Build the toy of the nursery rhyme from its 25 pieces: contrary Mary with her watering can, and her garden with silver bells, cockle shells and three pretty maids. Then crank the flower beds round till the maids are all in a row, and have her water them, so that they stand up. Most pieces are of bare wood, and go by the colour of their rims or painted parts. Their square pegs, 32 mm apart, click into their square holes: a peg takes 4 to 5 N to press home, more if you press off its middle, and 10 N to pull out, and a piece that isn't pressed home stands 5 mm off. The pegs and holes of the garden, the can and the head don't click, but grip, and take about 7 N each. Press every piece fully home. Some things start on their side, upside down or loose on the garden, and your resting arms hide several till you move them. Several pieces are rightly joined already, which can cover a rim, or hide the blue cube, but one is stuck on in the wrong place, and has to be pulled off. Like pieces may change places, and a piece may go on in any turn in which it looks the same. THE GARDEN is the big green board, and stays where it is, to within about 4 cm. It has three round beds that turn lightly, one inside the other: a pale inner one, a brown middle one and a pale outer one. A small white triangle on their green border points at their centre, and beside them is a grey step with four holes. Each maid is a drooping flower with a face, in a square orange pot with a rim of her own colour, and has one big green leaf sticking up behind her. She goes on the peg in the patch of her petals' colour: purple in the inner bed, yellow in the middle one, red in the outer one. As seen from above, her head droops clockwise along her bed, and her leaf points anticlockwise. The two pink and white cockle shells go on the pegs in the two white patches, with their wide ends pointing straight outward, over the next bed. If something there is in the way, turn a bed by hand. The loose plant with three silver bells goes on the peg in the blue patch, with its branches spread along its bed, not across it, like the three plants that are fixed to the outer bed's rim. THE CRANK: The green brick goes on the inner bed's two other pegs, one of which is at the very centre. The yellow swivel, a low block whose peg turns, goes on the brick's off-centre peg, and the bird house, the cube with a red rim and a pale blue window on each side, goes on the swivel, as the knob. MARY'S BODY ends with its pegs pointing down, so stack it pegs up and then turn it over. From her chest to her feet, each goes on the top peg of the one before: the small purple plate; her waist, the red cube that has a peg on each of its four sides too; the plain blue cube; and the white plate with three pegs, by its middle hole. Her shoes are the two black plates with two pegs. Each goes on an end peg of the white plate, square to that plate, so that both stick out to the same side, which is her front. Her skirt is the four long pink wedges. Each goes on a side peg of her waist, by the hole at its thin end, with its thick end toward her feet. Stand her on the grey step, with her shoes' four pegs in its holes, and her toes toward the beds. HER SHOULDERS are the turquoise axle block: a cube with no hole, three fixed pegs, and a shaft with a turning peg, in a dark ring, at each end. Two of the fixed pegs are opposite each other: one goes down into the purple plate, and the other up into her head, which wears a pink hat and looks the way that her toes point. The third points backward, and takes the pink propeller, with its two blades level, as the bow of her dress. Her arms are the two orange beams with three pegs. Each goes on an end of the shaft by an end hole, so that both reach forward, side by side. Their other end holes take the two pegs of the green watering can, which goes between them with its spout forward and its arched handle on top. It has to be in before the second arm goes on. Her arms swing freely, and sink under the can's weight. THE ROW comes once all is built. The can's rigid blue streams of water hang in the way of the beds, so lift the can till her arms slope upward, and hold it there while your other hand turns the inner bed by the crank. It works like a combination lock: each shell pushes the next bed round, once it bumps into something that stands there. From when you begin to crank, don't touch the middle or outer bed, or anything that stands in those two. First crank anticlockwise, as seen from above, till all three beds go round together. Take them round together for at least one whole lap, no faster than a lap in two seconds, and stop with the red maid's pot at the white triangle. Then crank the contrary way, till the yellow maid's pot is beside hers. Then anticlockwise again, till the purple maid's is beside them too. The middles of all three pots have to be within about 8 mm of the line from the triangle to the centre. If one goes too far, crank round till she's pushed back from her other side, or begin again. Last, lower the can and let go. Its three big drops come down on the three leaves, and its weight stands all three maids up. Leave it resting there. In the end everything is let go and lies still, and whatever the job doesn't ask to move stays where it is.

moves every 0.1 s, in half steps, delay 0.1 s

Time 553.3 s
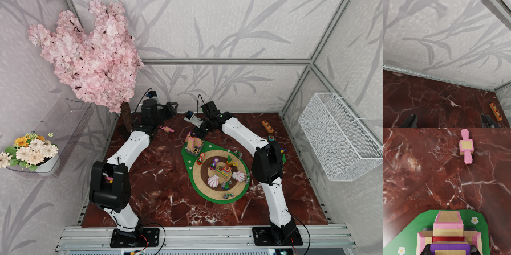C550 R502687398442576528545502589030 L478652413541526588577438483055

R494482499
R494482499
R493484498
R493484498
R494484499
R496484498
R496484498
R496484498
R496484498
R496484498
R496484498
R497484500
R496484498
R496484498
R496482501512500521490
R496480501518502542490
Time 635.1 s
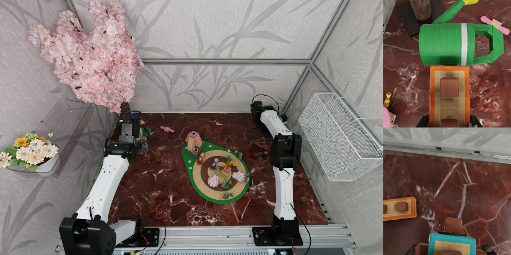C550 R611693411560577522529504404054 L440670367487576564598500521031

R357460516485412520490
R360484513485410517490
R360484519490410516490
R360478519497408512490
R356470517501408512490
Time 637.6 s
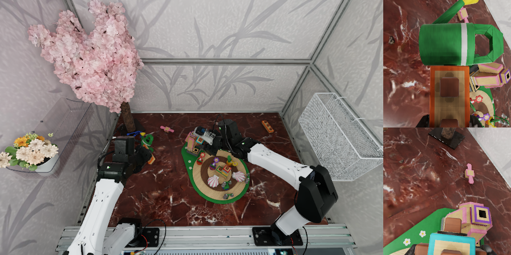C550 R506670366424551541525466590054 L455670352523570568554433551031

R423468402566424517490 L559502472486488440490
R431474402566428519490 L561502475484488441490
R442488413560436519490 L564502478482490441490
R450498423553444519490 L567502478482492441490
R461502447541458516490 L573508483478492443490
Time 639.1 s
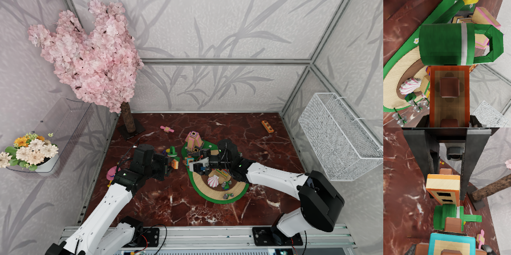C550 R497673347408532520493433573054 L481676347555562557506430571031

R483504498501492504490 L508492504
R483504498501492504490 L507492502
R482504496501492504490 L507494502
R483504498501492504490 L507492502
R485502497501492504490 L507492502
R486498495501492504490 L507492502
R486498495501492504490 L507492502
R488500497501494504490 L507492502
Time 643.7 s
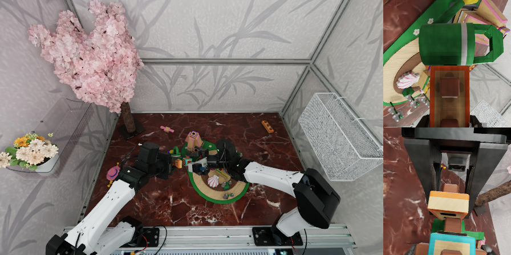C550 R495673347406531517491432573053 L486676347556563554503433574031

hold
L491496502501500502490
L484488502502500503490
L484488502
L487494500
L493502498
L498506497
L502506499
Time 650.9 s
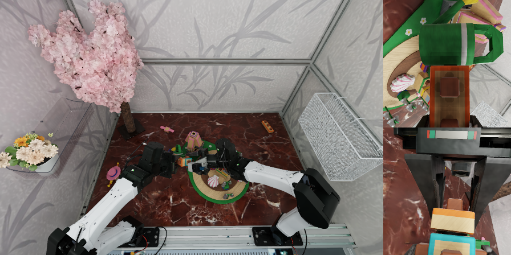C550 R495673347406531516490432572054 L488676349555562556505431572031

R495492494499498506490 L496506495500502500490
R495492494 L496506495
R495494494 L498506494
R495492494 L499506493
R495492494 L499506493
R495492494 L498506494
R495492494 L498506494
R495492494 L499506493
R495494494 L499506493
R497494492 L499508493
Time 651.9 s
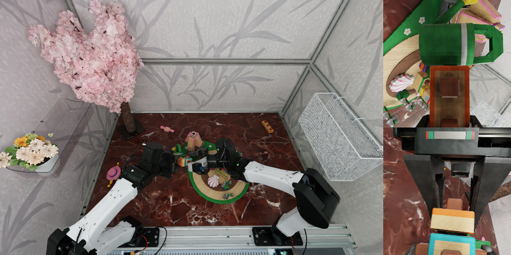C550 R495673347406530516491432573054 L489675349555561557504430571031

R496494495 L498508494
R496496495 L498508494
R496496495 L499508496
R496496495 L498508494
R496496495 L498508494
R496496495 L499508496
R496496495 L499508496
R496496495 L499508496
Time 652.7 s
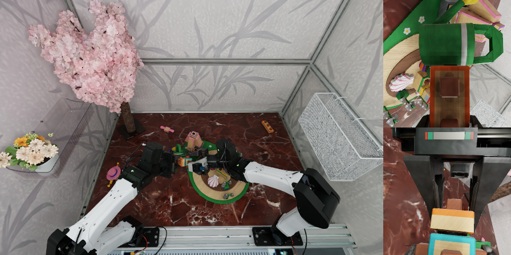C550 R495673347406529516491432573054 L489675349556561557504430571031

R496496495 L498508494
R504508505498502497490 L494506499498500501490
R510518513495508494490 L492502503501496502490
R515526516492512496490 L490500503504492499490
R518534519489516496490 L487500505506490495490
R519532518490518490490 L485498504504488502490
R519530521492520481490 L484498505500486510490
R519526524495514481490 L486494508497492512490
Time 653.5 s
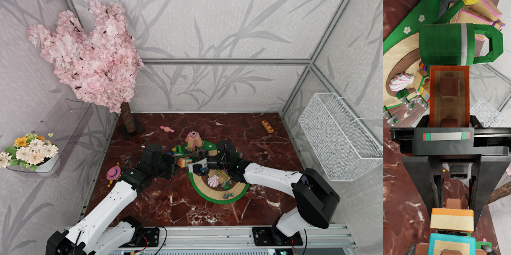C550 R495674346406529517492433573054 L488676349556560558503429570031

R519524524498508478490 L485492510495496514490
R519518524500502487490 L489488511498502504490
R516520523499500493490 L492490509500506497490
R518526519493506498490 L492496506503502495490
R515528516490510500490 L492496506507494492490
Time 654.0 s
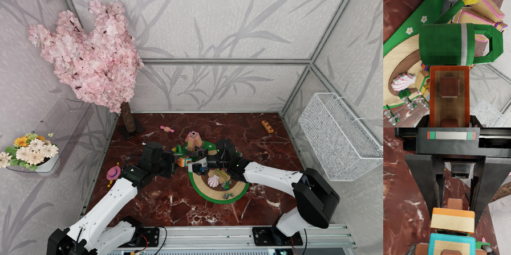C550 R494673347406529516492432573054 L488676349557561555505431572031

R512518509492508496490 L495498504506494498490
R505504503498504494490 L498494501502494503490
R505496506 L497490502501494504490
R505492506502502496490 L495490504502494503490
R505492506 L495488504
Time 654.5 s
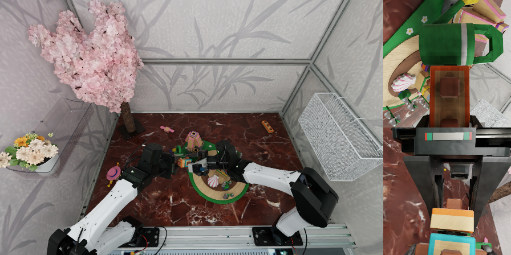C550 R494675347406529516492433574054 L488677349557561556504430571031

R505492506 L495488504
R505492506 L495488504
R505492506 L495488504
R503492508 L495488504
R505492506 L495488504
R505492506 L495488504
R505494506 L497490502
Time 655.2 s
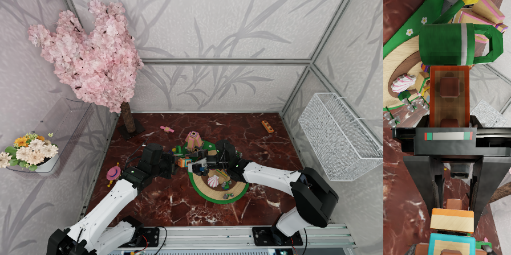C550 R494674347406529516491433573054 L488676349556561557504430571031

R507494505 L497492502
R507496505 L498494504
R507498505 L500494503
R507498505 L500494503
R507498505 L498494504
R507498505 L500494503
R507498505 L500494503
R507498505 L500496503
R507498505 L498496504
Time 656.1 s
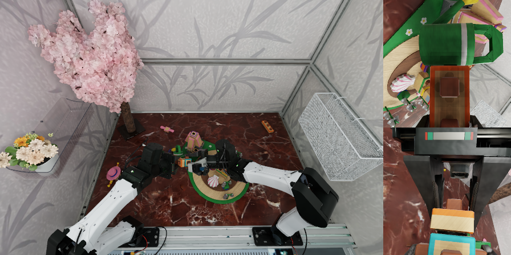C550 R494674347406529516491432573054 L488676349556561557504430571031

R505500506 L498496504
R505500506 L498496504
R505500506 L498496504
R505500506 L498498504
R505500506 L498498504
R505500506 L498498504
R505500506 L498498504
R505500506 L497498505
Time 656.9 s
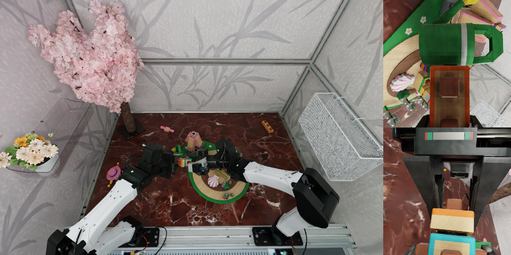C550 R494673347406530516491433573054 L488676349556561557504430571031

R504502505 L497498505
R502502503 L498498504
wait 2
R500500500500502500525 L495500504
R500496500500500500525 L495500504
R520490497500500500523 L497500502
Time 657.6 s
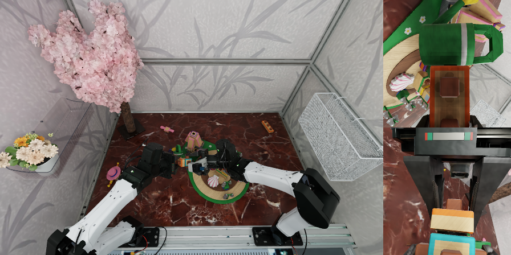C550 R495672347406529516492432572077 L488676349555561557503430571031

R542494495
R573506506491508495494 L504496499
R597516523484516490494 L506498498
R610536569469532483486 L508498497500506497490
R609552600456542479489 L508496497500506497490
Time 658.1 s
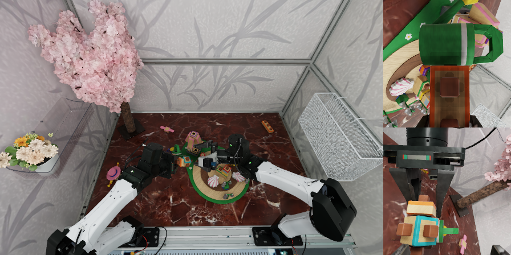C550 R510659353406524526502429570065 L487676350553562559503430571031

R607566627443552476493 L509496495500506497490
R604564639438558480500 L510496497500506497490
R607574643434562481500 L509494498500506497490
R613590640431564483500 L507494499500506497490
R623600635429566484500 L507494499502506496490
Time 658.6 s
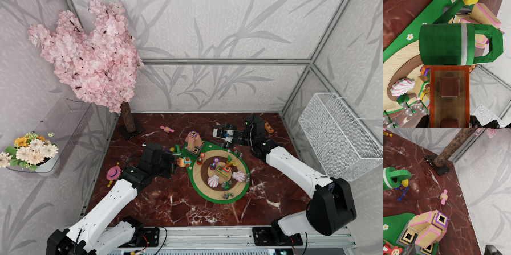C550 R531657383422537551526445580061 L487677349552562558503431572031

R631602628432568487500 L509490498502506496490
R639604619433568489500 L510490500502506496490
R645608610433570492500 L510490500502506496490
R652614600434570493500 L510490500502506496490
R659620589435570495500 L510490500503506495490
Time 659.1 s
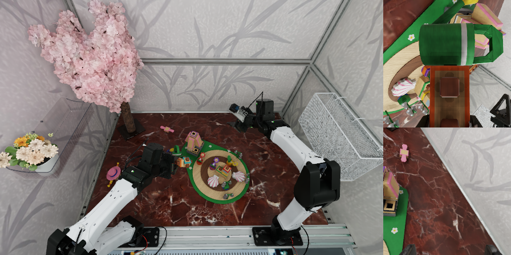C550 R555662407445552565555463575061 L487677349552563558504431572031

R663628575436568497500 L510490500503506495490
R667632567438568498500 L510490500503506495490
R669640553440568499500 L507490499503506495490
R670644545442568500500 L510490500502506496490
R669654530443566502500 L510490500502506496490
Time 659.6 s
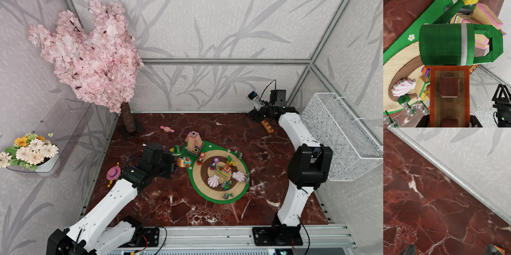C550 R587672425473567569581478554061 L487677349552563558504431572031

R669658525446566502500 L509490498502506496490
R656666515448560502500 L507488499503506495490
R644670509451558503500 L507488499503506495490
R612668504457546503500 L509488498503506495490
R585662502461538502500 L507488499503506495490
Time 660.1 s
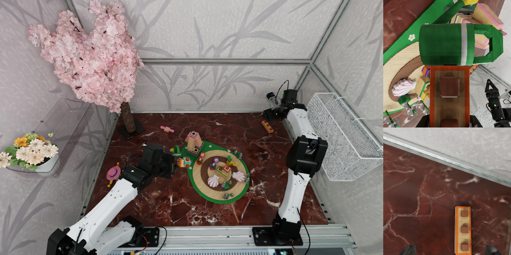C550 R618689434495578562596486525061 L487677349552563557504431572031

R550644496467526503500 L507488499503506495490
R529626495472518504500 L507488499503506495490
R510600487477510503500 L507488499503506495490
R500580484480506503500 L507488499503506495490
R500572484481504502500 L507488499505504496490
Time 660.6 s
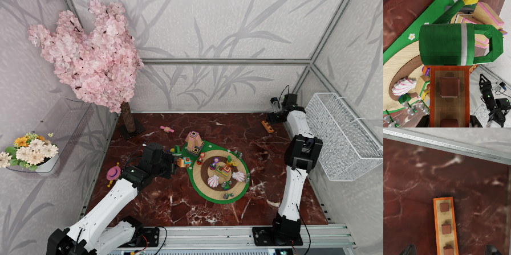C550 R624699436500582558598487518061 L487677349554563557504431572031

R500572484481504502500 L506490501
R500572484481504502500 L504490502
R499572483481504502500 L504490502
R499574483481504502500 L504490502
R499568483481504502500 L504490502
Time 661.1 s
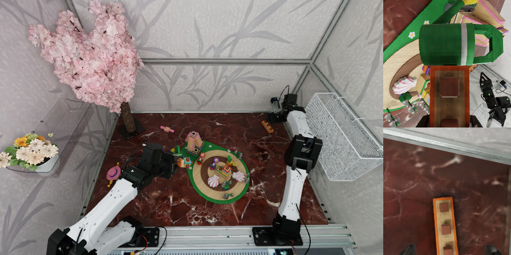C550 R624699436500582558598487518061 L487677349554562556504431572031

R499564483482504504500 L504490502
R499564483484504502500 L504490502
R498562484484504502500 L504494502
R498562484484504502500 L503496500
R498562484484504502500
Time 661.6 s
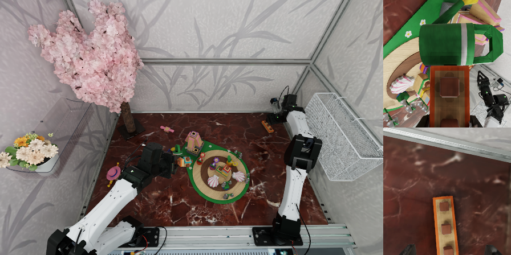C550 R624700436500582557598488517061 L488676350555561558504430571031

R498560484484504502500
R498560484484504502500
R498558484484504502500
R498552484487502503500
R496548485487502503500
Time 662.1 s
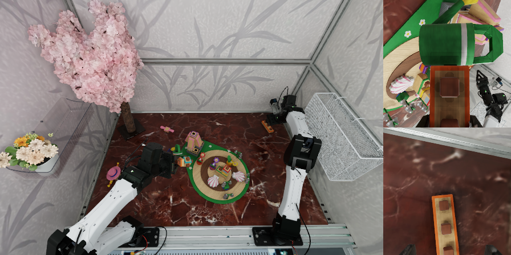C550 R625702435501583556598488517061 L488676350555561558504430571031

R496546485487502503500
R497544487487502503500
R497544487487502503500
R497544487488502501500
R497540487488502501500
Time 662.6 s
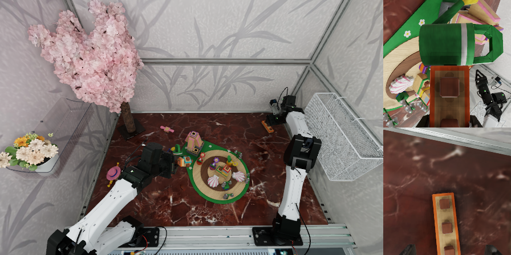C550 R625703435501584555598488517061 L488676350555561558504430571031

R497536490490502500500
R497536490490502500500
R497536490491502502500
R497536490490502503500
R496536488490502503500
R496536488491500502500
R496536488491500502500
R496536488491500502500
R497532490491500502500
R495530491491500502500
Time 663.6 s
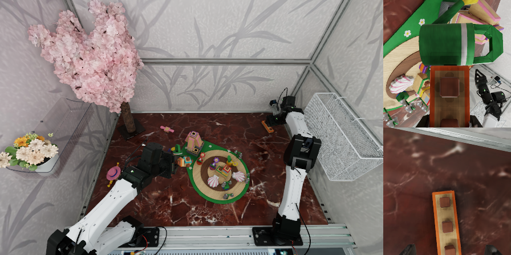C550 R625704434501584554598489516061 L488676349555561558504430571031

R497528492491500502500
R497528492491500502500
R497528492491500502500
R497526492493500501500
R498522494493500501500
R498518494
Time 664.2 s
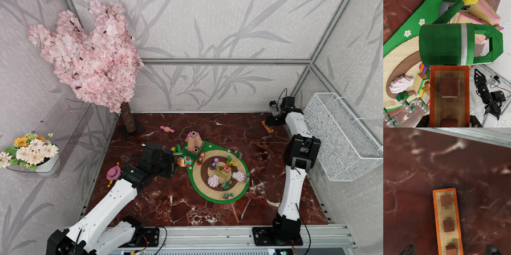C550 R625705434500585553598489517061 L488676349555561558504430571031

R496518495
R498514497
R498512497
R498512497
R498512497
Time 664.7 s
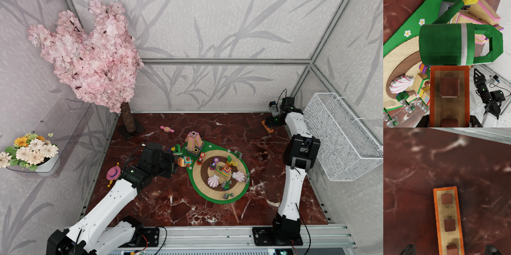C550 R624706434500585552598489517061 L488676349555561558504429571031

R498512497
R498512497
R498512497
R497524505
R497538512
R496546518
R496550521
R496534518
R498520517
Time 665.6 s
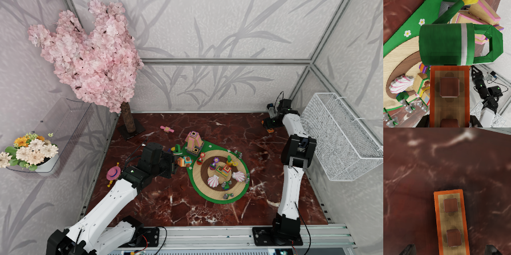C550 R624714436500587550598490518061 L488676349555561558504429571031

R500506510
R503498510
R502498509
R502498506
R502502506
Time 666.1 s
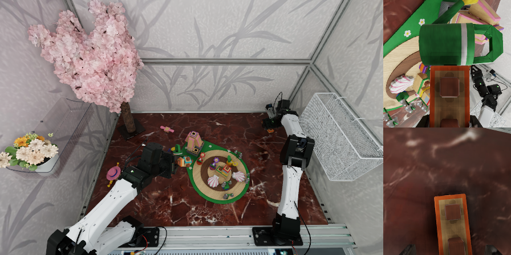C550 R624714437500586551598490518061 L488676349555561558504429571031

R501504504
R501504504
R501504504
R501504504
R501504504
R501504504
R501504504
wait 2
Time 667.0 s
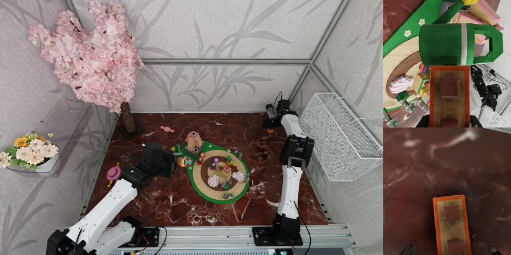C550 R624715437500586550598490517061 L488676349555561558504430571031

hold
hold
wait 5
R502506506
R503514513
R503518513
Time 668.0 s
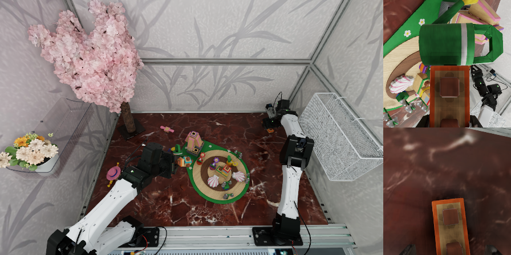C550 R624715440501585553598489517061 L488676349555561558504430571031

R499524506
R498520494
R497512492
R497504490
R498502491
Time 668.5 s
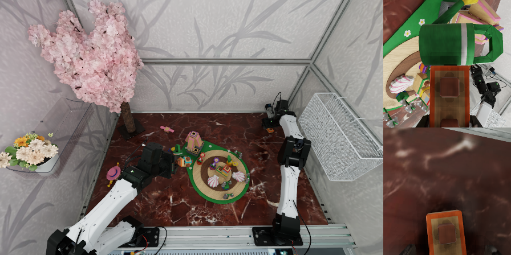C550 R624717441501585552598489517061 L488676349555561558504430571031

R498504491
R498504491
R498504491
R498504491
R498504491
R498504491
R498504491
R498504491
R498504491
R498504491
R498502494
R498502494
R499502496
R499500496
R499500496
R499500496
hold
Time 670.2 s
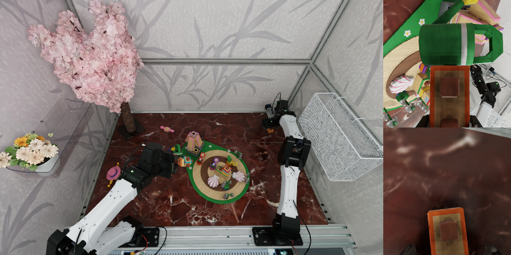C550 R624718440500586551598489517061 L488676349555561558504430571031

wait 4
R499500496500500500460
R500500497500500500460
R499498498500500500460
R500492500500498500469
R502492499502500499469
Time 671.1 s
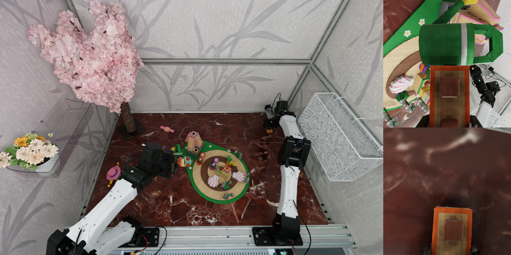C550 R624719440500586551598490517032 L488676349555561558504430571031

R502492499502500499469
R502492499
R502494499
R502494499
R502494499
R502494499
R500494497
R500494497
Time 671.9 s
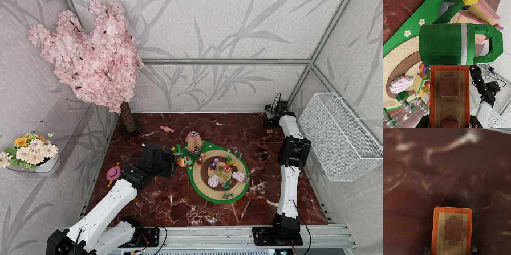C550 R624719440500586551598490517032 L488676349555561558504430571031

R502494499
R500494497
R500494497
R500494497
R500494497
R502494499
R500494497
R500494497
R500494497
R500494497
R500494497
R500494497
R500494497
R500494497
R500494497
R500494497
R500494497
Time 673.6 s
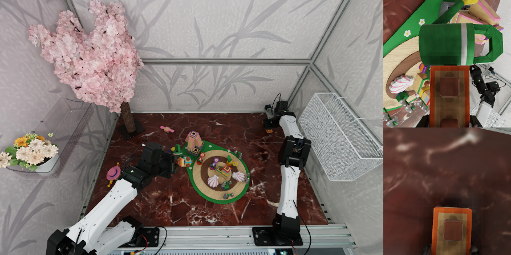C550 R624719440500586552598490517032 L488676349555561558504430571031

R500494497
R499470498
R497448500503500500490
R478402504513492500490
R460362516523486500490
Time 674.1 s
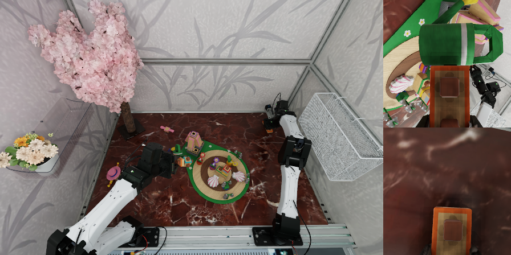C550 R624717439500587550598490517032 L488676349555561558504430571031

R420326525537474499490
R388304532550462499490
R360308529557452498490
R347322529563446499490
R344346515567442498490
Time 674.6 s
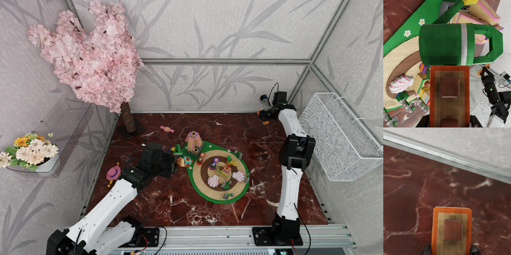C550 R600689440487574566592484536031 L488676349555561558504430571031

R343360504567440498490
R342366484572440497490
R341358472577440498490
R342358448580438498490
R347358435584438500490
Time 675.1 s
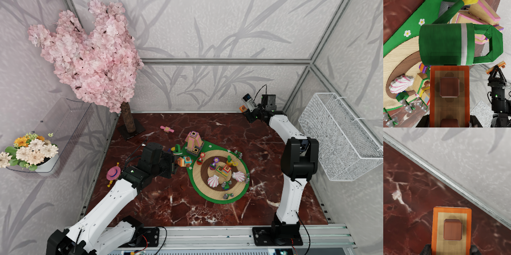C550 R569677429461553575574470560031 L488676349555561558504430571031

R358366416584440500490 L495476494
R365376403584442500490 L490452487500502500490
R375386387584444500490 L490410475502510499490
R384394375584444503490 L490384462502518499490
R399402361584446503490 L500382452498532501490
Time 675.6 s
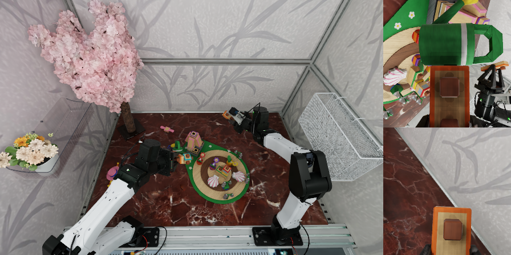C550 R546670407437529572553450568031 L488661348558556559503426567031

R408408351582448504490 L510394444494544505490
R421416341583450506490 L522426447489554509490
R429422335582452507490 L533454451486560508490
R442430329583454509490 L536478459487562505490
R451436327581456510490 L539484462490562503490
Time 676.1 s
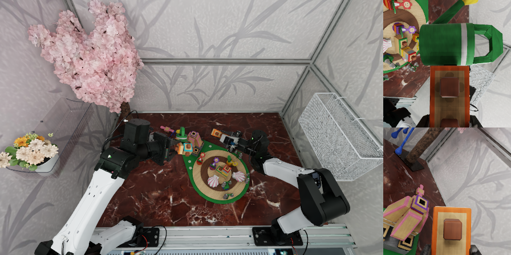C550 R531666374416506554534427560031 L492638343572554544521423561031

R462442332580458511490 L541488471493562498490
R468446339578460512490 L541488478497564492490
R471448365571466513490 L541496488497562487490
R470450387567470514490 L539500495498562481490
R468450436553480512490 L540510502500560477490
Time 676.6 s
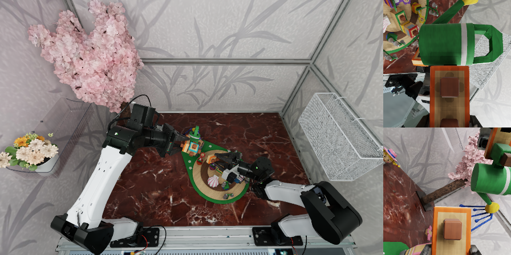C550 R523664342404486526523410537031 L500635345585551515539421548031

R467456475540490512490 L537514509502560470490
R480468500525498509490 L534532517503556465490
R490470510516502508490 L531544524505554461490
R499464511515504509490 L525574529505546458490
R499466511513504507490 L519600531502540458490
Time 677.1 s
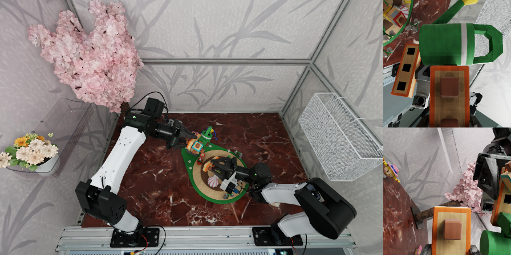C550 R520663338404483521523408531031 L507645352592537490538414533031

R499468511513504507490 L512608521499530463490
R498468514511504507490 L505598516499522470490
R498468514511504507490 L501566504500514474490
R497468512511504507490 L498542497501510479490
R497470512511504507490 L498516491496506482490
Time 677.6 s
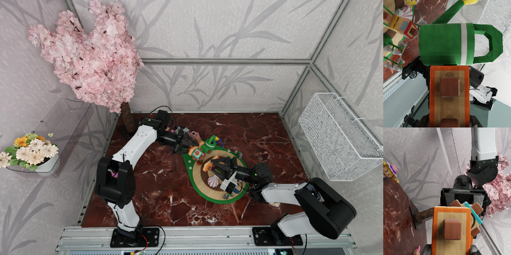C550 R520663339404483521523408531031 L508662355594530481534410527031

R499470511511502507490 L498502491493504485490
R499470511511502507490 L498498491489504489490
R499470511511502507490 L497498490487504490490
R497470512511502507490 L496498488484504490490
R497472512511502507490 L496498488484502490490
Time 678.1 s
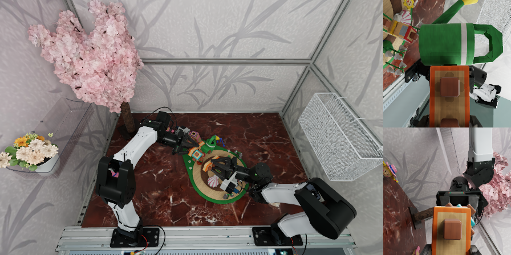C550 R520662339404482521524407529031 L508662355594529481533408522031

R497478510509502505490 L497498490483502491490
R499486508505502503490 L497498490483502491490
R499488508 L497498490483502491490
R499488508 L497498490483502491490
R499488508 L497498490483502491490
R499488508 L497498490483502491490
R499488508 L497498490483502491490
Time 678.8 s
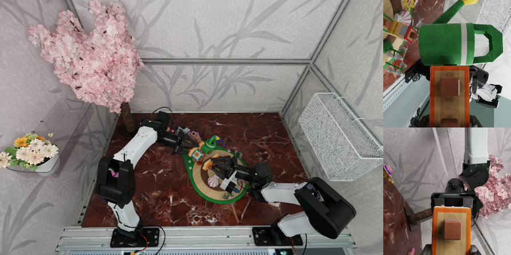C550 R520661339404480521525407528031 L508662355594528481532408522031

R499488508 L497500490484502492490
R499490508 L497502492485502494490
R499492506 L498504494489500496490
R501498504 L498504497493500498490
L498502497
